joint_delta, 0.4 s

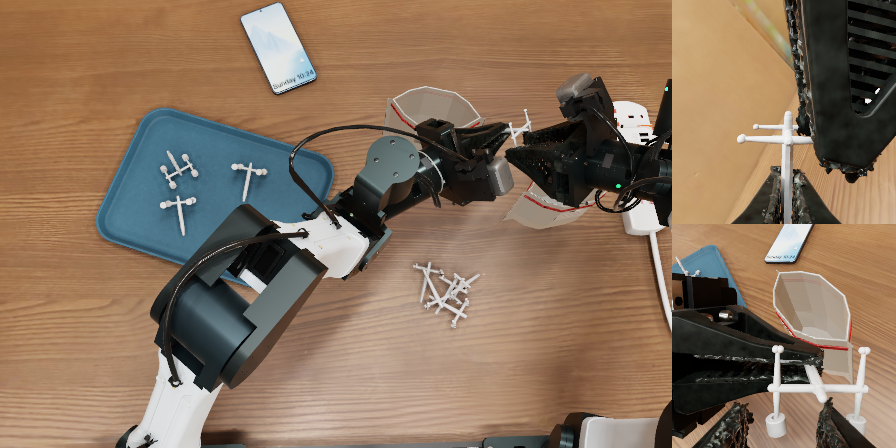R joints -14 89 60 -32 -51 -35, 365 -200 183, 48 68 -55, 66 -70 -28, 28. L joints -42 125 64 58 19 43, 396 -175 165, 49 -87 -4, -67 -34 -66, 4. Camera 30 40 900, 32 -1 -95, -3 -100 0

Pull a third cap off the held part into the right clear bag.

R502496483507501509499 L500500500500500500496
